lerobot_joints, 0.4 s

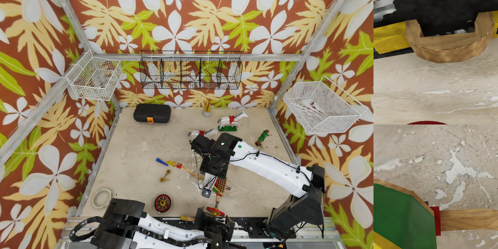R joints 55 99 92 -81 -3 -104, 178 -39 160, -3 5 -100, 36 93 4, 4. L joints -102 101 69 -49 -44 101, 43 -51 103, 64 -25 -72, 35 94 -2, 93. Camera -50 65 799, 63 0 -78, 0 -100 0
{"right_j1.pos": 54.7, "right_j2.pos": 98.8, "right_j3.pos": 91.5, "right_j4.pos": -80.7, "right_j5.pos": -2.9, "right_j6.pos": -104.0, "right_grip.pos": 5, "left_j1.pos": -102.0, "left_j2.pos": 100.6, "left_j3.pos": 68.7, "left_j4.pos": -48.9, "left_j5.pos": -43.8, "left_j6.pos": 101.5, "left_grip.pos": 100}

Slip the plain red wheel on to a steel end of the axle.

{"right_j1.pos": 54.7, "right_j2.pos": 98.8, "right_j3.pos": 91.5, "right_j4.pos": -80.7, "right_j5.pos": -2.9, "right_j6.pos": -104.0, "right_grip.pos": 0, "left_j1.pos": -106.7, "left_j2.pos": 101.2, "left_j3.pos": 69.2, "left_j4.pos": -53.1, "left_j5.pos": -44.4, "left_j6.pos": 95.6, "left_grip.pos": 100}
